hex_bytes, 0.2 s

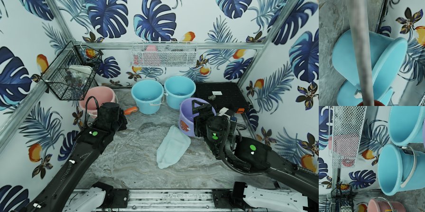R 150 442 329, -20 25 95, 22 95 -20, 93. L -185 550 391, 2 57 82, -24 -79 56, 27. Camera 807, 0 78 63, 100 0 0

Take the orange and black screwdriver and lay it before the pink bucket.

7F88048058008008000029547BD8688C885176CFFF
